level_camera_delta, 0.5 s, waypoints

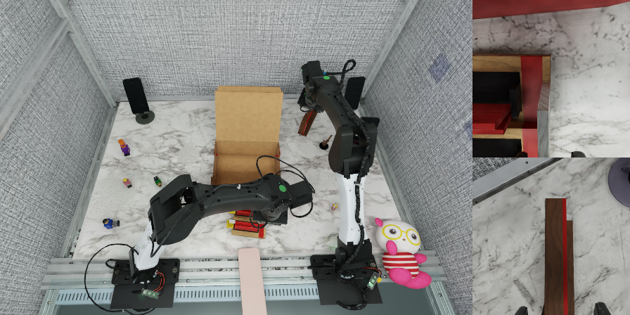R 305 738 735, 27 82 50, 88 0 -47, 40. L 100 799 290, 2 99 13, 99 0 -13, 28. Camera 856, 0 84 55, 100 0 0

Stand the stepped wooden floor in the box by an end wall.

R500500499499500501501 L498511501500501500488
